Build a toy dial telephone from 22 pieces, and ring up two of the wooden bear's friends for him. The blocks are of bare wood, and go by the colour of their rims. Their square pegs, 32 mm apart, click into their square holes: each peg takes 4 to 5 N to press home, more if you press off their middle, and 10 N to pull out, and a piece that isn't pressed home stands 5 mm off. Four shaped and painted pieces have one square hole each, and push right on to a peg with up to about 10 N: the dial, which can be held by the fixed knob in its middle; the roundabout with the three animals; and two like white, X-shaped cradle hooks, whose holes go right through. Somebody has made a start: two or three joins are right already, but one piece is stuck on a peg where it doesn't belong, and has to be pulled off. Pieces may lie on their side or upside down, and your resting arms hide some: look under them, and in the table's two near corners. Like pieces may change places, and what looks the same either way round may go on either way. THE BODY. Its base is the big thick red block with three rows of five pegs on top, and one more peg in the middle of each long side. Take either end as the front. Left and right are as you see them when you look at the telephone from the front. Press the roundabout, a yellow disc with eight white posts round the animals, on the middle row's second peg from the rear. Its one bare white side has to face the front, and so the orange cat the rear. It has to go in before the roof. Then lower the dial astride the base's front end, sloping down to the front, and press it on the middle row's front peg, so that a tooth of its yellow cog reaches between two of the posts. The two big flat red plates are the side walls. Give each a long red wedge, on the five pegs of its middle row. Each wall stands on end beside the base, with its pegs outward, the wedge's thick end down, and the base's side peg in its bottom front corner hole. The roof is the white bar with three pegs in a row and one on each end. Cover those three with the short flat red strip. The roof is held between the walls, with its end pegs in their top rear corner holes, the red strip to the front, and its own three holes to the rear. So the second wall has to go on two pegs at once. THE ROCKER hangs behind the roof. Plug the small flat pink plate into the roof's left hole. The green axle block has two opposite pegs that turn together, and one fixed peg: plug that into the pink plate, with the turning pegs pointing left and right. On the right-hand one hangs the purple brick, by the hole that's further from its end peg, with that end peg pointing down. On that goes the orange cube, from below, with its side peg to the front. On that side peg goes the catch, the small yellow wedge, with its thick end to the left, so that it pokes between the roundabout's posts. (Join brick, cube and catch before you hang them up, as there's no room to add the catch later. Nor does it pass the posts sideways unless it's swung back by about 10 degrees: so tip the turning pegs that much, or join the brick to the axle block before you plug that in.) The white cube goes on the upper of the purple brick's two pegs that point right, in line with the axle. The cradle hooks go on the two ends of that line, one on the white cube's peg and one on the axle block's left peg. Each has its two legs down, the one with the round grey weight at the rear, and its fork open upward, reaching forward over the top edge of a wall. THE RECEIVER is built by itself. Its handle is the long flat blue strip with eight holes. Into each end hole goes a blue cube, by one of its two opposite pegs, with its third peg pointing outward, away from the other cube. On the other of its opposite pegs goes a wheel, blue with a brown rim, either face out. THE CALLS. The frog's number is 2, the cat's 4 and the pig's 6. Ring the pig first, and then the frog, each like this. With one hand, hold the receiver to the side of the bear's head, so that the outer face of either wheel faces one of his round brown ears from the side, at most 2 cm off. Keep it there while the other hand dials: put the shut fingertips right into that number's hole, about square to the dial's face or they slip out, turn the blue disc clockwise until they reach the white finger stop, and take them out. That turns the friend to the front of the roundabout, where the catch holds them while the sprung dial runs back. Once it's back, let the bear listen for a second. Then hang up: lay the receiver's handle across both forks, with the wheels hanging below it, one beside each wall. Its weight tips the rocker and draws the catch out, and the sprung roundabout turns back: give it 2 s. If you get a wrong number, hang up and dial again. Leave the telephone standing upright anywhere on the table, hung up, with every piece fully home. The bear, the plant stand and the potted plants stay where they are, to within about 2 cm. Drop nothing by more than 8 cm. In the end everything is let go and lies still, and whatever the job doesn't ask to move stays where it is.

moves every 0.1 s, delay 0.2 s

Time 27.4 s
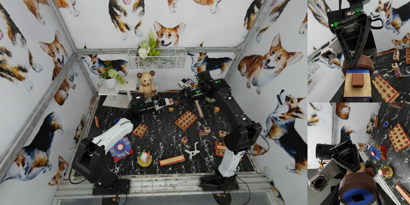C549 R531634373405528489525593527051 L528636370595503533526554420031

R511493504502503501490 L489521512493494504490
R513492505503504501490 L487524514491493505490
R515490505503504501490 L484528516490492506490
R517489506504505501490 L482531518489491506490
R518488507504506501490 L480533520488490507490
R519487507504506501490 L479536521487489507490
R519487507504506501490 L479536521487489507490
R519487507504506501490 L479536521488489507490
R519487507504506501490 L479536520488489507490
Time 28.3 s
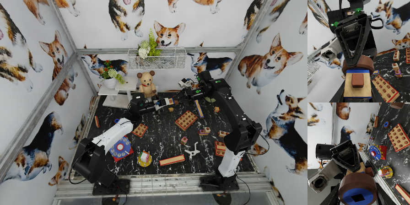C549 R531633374405528489525593527051 L528636370594503533526554420031

R519487507504506501490 L479535520488489507490
R518487507504506501490 L479535520488489507490
R518487507504506501490 L479535520488490507490
R510488500504503501490 L485530514490492505490
R501493496 L493519505494497503490
R500499498 L495515503496498502490
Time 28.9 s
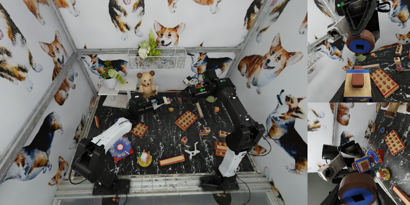C549 R537631377404528496526592529051 L524641375591509540531550419031

L496513502497499501490
L496511502
L496511501
L496511501
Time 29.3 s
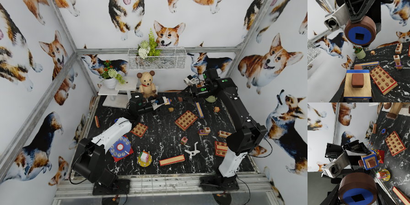C549 R537630376404528497525592530051 L523643375591511541531548418031

L496511501
L496510501
L497509501
R500502499 L497506502
R500503500 L497501502
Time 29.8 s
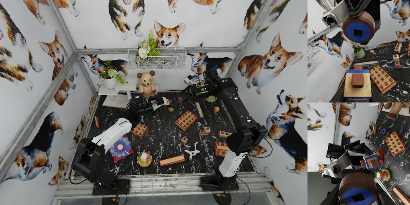C549 R537629376404528497525592530051 L523645375590513541531547417031

R500503500 L498500502
R500503500 L498500502
R500503500 L498500502
R500503500 L498500502
R500502500 L498500502
R500502500 L498500502
R500502500
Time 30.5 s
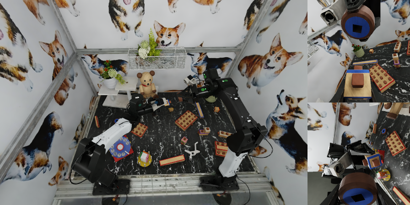C549 R537629376404528497525592530051 L523645375590513541531547417031

R500502500
R500502500
R500502500
R500502500
